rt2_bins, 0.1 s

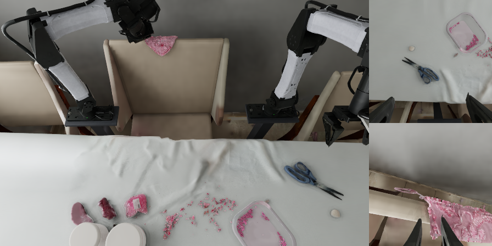R -233 -148 221, -56 5 -83, -26 94 24, 23. L 278 441 312, 50 0 -87, -2 -100 -1, 92. Camera 499 1 842, -47 1 -88, 2 100 0

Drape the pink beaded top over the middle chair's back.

0 130 120 140 131 127 128 161 128 128 128 128 128 128 0
